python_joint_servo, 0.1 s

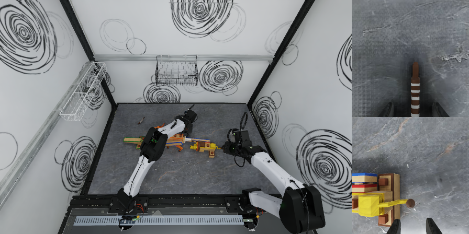R joints 9 66 39 -30 -5 23, 285 -243 95, 52 17 -84, -13 -95 -28, 28. L joints -37 141 114 -39 -14 -26, 478 -9 15, 48 -5 -88, -14 -99 -2, 41. Camera -126 65 886, 64 -1 -77, 0 -100 1
right.servo_j([0.155, 1.151, 0.676, -0.516, -0.092, 0.409])
right.gripper.move(0.028)
left.servo_j([-0.653, 2.454, 1.996, -0.678, -0.253, -0.460])
left.gripper.move(0.041)

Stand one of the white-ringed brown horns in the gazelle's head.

right.servo_j([0.157, 1.152, 0.679, -0.512, -0.093, 0.412])
right.gripper.move(0.029)
left.servo_j([-0.648, 2.462, 2.012, -0.677, -0.239, -0.459])
left.gripper.move(0.040)
